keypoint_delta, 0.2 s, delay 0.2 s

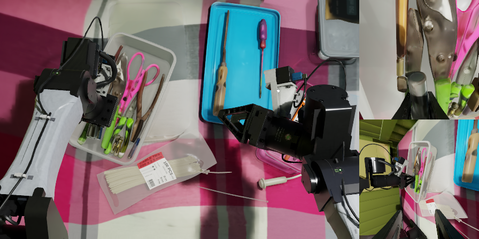R 94 681 106, -75 54 37, 57 82 -4, 49. L -182 827 141, 1 100 0, 96 -1 -29, 24. Camera 861, 0 99 15, 100 0 0

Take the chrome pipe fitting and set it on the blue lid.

R500500500497496500503504500 L501441516489500518524500508
